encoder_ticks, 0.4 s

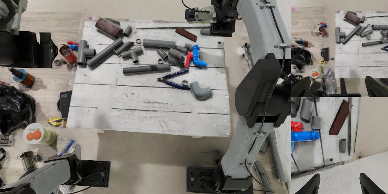R joints 3 126 117 -63 1 -87, 500 -205 117, 30 0 -95, 95 0 30, 66. L joints 12 77 99 -84 7 10, 275 268 306, 47 -2 -88, 0 -100 2, 92. Camera 55 0 721, 28 3 -96, 5 -100 -1
2085,3486,3374,1332,2060,1060,66,2188,2926,3169,1088,2127,2165,92

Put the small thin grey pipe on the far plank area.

2087,3470,3366,1335,2060,1061,67,2188,2926,3169,1088,2127,2165,92
